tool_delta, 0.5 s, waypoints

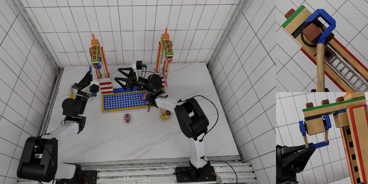R -95 629 521, -93 -30 20, 14 23 96, 75. L -235 611 508, 25 -35 90, 70 71 8, 6. Camera 933, 0 83 55, 100 0 0

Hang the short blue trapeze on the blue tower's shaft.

R500500501501500500501 L497495499501500500494
